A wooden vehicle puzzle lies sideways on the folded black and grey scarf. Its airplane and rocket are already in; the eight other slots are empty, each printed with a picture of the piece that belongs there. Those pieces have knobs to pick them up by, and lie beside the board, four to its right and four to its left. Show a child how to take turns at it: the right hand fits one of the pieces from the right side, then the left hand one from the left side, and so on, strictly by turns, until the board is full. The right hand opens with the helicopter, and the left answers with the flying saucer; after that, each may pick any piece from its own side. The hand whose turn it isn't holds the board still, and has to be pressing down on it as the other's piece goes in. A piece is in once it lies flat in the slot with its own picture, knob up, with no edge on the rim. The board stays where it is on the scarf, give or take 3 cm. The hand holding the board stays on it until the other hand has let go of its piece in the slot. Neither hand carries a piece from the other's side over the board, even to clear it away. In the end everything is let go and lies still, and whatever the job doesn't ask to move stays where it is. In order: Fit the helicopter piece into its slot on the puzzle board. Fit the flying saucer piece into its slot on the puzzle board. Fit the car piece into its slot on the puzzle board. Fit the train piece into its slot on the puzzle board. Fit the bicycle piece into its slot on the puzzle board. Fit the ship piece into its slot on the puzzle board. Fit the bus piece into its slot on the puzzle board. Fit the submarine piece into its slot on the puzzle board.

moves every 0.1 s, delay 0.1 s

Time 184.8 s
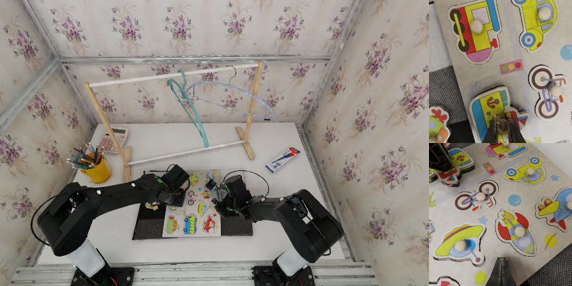C550 R499715350442572538555499584000 L462711352509594534598499479012

R507511493496501496500 L498508499497500502500
R507511493496501496500 L497509499497500502500
R507511493496501496500 L498510498497500503500
R507511493496501496500 L498508498497500502500
R507511493496501496500 L498506499
R507511493496501496500 L498505499
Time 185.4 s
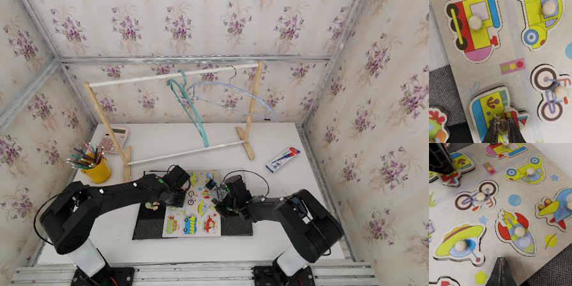C550 R499715350442572538555499584000 L462712352508594533598499479012

R507511492496501496500 L498505499
R507511493496501496500 L498505498
R507511493496501496500 L498505498
R507511493496501496500 L498503499
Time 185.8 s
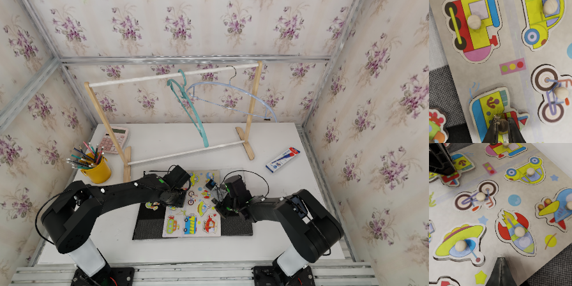C550 R499715350442572538555499584000 L462713352507594533598500479012

R507511493496501496500
R507511493496501496500
R507511493496501496500
R507511493496501496500
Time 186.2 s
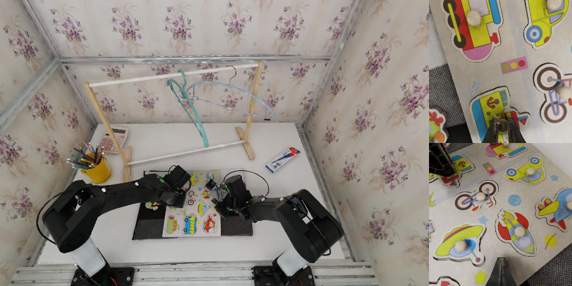C550 R499715350442572538555499584000 L462714352506595532598500479012

R507511493496501496500
R507511493496501496500
R507511492496501496500
R507511493496501496500 L501500499500500500519
R507511493496501496500 L500501499500500500519
R507511493496501496500 L500500499500500500512
R507511493496501496500 L500498499
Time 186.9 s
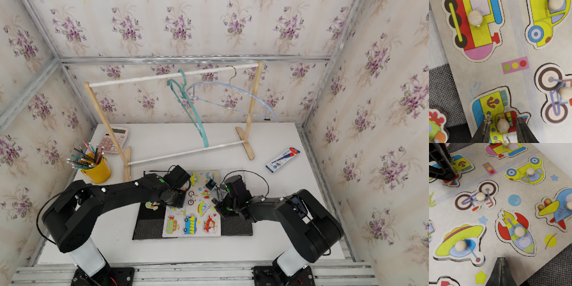C550 R499715350442572538555499584000 L461714352506595532598500479030

R507511493496501496500 L501492500502500498500
R507511493496501496500 L502485501504500497500
R507510493496501496500 L503477502506500495500
R506508494497501496500 L504470503508500493500
R504495497500501499500 L503465503509500492500
R502482499504501501500 L501466501509500492500
